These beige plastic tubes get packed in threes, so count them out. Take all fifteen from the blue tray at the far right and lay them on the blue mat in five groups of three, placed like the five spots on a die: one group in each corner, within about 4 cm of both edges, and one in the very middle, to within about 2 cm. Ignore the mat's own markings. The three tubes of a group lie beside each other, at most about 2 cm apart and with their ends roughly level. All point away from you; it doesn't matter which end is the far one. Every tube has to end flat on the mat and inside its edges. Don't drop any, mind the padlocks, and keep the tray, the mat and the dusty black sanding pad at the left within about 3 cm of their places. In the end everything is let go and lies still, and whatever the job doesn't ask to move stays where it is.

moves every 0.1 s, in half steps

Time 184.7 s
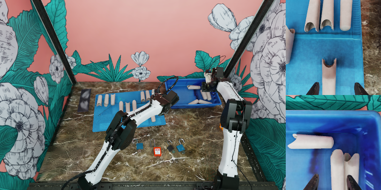C551 R607705433501582558600498501039 L519706388488583555599506514049

R506524503 L494530485495500511500
R502530502494496503500 L494526485495500509500
R502528502494496503500 L494526485495500509500
R502520502 L494526485495500509500
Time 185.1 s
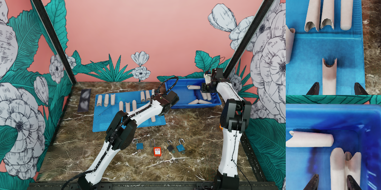C551 R607708433501583556600498501039 L519706388487583555599506514049

R504512504 L494526485495500509500
R505506506 L494526485495500509500
R505506506 L494526487495500509500
R505506506 L495522491497500506500
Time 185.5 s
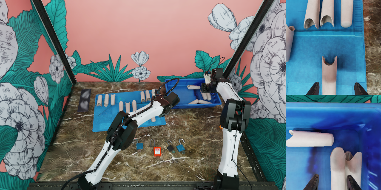C551 R607708433501583556600498502039 L519708387486583554599508513049

R505508506 L493516493
R505508506 L494508497
R505508506 L494506497
R504508504 L496506496
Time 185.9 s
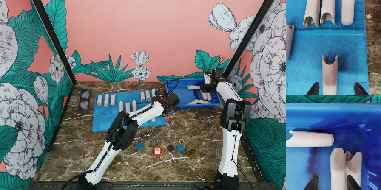C551 R607708433501583556600498502039 L519709387485583553599509513049

R504508504 L496504496
R504508504 L496506496
R502506504 L496506496
R502506504 L496506496
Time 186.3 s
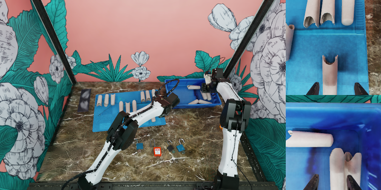C551 R607708433500583556600498502039 L519709387485583553599509513049

R502506502 L496506496
R502506502 L496504498
R502506502 L496504498
R502504502 L498504498
R500504502 L498504498
L498502498
L498502498
L498502498
L498504498
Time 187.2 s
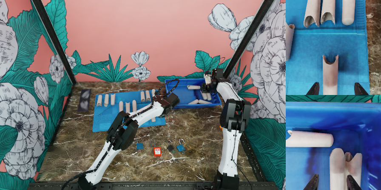C551 R607709433500583556600499503039 L518709387485583553599510513049

L498502498
hold
hold
hold
hold
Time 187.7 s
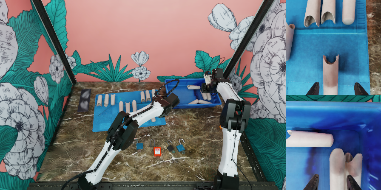C551 R607709433499583555600499503039 L518709386484583553599510513049

hold
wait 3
R502518496498500500500
R503534494494500501500
R505558487488500499500 L494510499496500502500
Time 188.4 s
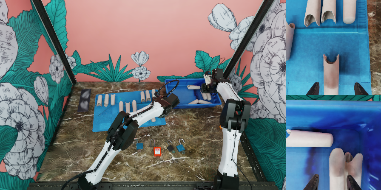C551 R607711433499584555600499503039 L518710386484583553599510513049

R504576483484500500500 L489520495495500507500
R502560486486500500500 L489520495495500507500
R503540488490500501500 L483536492491498509500
R503520492 L479548490487498512500
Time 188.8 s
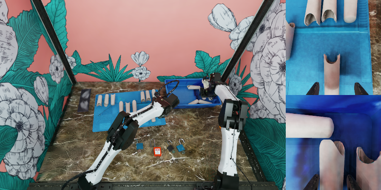C551 R608720431499588548600500503039 L518711386483584552598512513049

R504508496 L477556489485498514500
R502506498 L479546490487498512500
R500514496498500500500 L483536494491500509500
R498520496 L487526495493500507500
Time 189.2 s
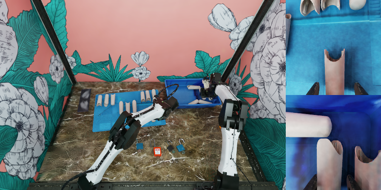C551 R608721430499588548600500503039 L516717384479585548598517513049

R498520496 L490522497494500505500
R497524494496500500500 L490528497494500505500
R497528492 L488530497493500507500
R497530492 L490528497495500507500
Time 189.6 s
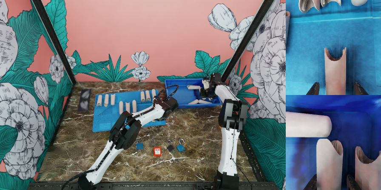C551 R608721431499588548600500503039 L515719384478585547597518513049

R497528492 L490530499494500505500
R497528490494500501500 L490526499494498505500
R497530490492500501500 L490522501494498505500
R497530490492500501500 L492520501496500504500
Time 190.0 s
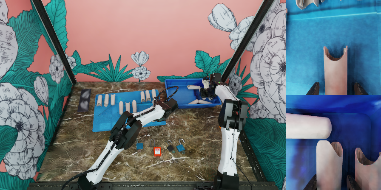C551 R608721431499587549600500503039 L515720383477586546597519512049

R497528488492500501500 L492520501
R496530484492500499470 L492520501496500504460
R498530484492500499470 L490520501496498504460
R498530484492502499482 L490518501496498502478
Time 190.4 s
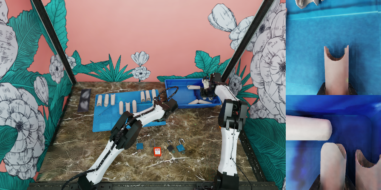C551 R608721432498587549600500503028 L515721383477585546597520512027

R498530484492502499482 L492516501496498502483
R498530484492502499482 L492516501496500502483
R498530484492502499490 L494516501496500502483
R498530484492502499490 L492516501
R500528484492502499490 L492516501
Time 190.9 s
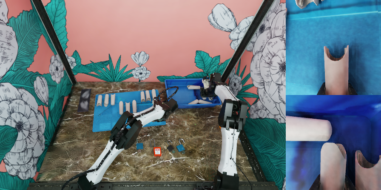C551 R608721432498587550600500503028 L515721383477585546597520512027

R500528482490502499490 L494516501
R500528482490502499490 L494516501
R500528482490502499490 L494516501
R500528482490502499490 L492516501
R500528482490502499490 L492516501
R500528482490502499490 L494514501
R502528482490502499490 L496514498
R500526482490502501490 L496516498
R500526482492502501490 L496514498
R500526482492500501490 L496514498
R500526482490500501490 L494516501
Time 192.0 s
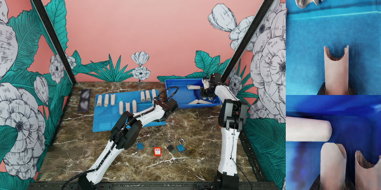C551 R608721432498586550600500503028 L515721383477585546597520512027

R500526482490500501490 L494514501
R498526482490500501490 L496514498
R498526482490500501490 L496516498
R498526482490500501490 L496514498
R498526482490500499490 L494516501
R498526482490500499490 L496514500
R498526482490500501490 L496514498
R498526482490500501490 L496514498
R498526482490500501490 L496514498
R498526482490500501490 L494514501
R498526482490500501490 L494514501
R498526482490500501490 L496514498
R499494488496500498490 L500482504502500498490
R501462494502500498490 L505448509507500491490
R500418500508500497490 L497406512511500489490
R502374504514500496490 L492364515514500484490
R486354498514500498490 L461362512514500484490
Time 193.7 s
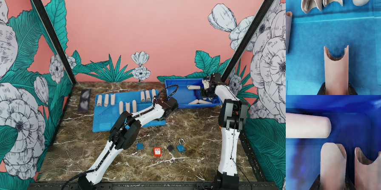C551 R608721430499588547600500503028 L515715384478585548598518513027

R487356506518500498490 L463384512512500484490
R490360517524500497490 L469426510507502489490
R474348521526498497490 L463454510507504491490
R476362523526498499490 L474472503503504494490
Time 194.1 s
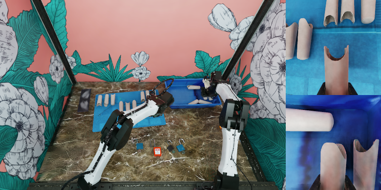C551 R607716428499589545600499503028 L507707384479584550598516514027

R464348516526498499490 L454458501505504491490
R472352521528498499490 L476442515510504485490
R483360524528500499490 L487442512510504485490
R489370525528500499490 L504444516510504485490
